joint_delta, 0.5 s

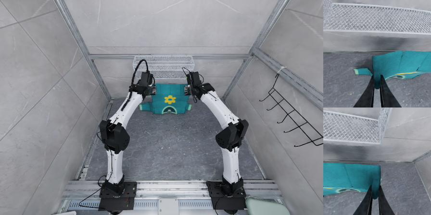R joints 23 126 134 -50 24 11, 563 -145 271, 78 -11 -62, -5 -99 12, 11. L joints -21 121 125 -43 -9 -15, 561 137 269, 77 -11 -63, -5 -99 11, 11. Camera -47 64 799, 64 0 -77, 0 -100 0

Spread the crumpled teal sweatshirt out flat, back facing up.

R500507507493498501489 L499507506493499500489
